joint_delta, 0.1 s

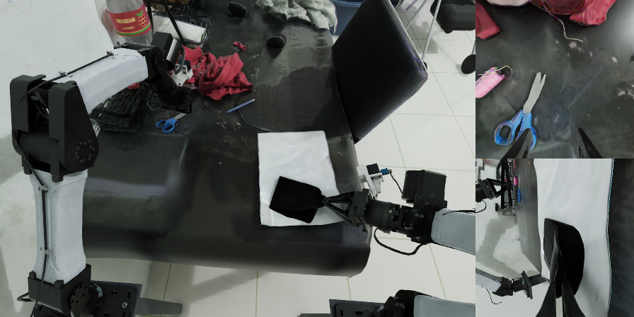R joints -13 83 20 -4 -60 17, 243 -216 55, 39 80 -46, -7 -47 -88, 8. L joints -12 134 115 -52 1 2, 521 194 65, 31 -8 -95, -26 -97 0, 45. Camera 3 -30 615, 53 6 -84, 7 -100 -3

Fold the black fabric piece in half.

R500500500500500500492 L500500500500500500501
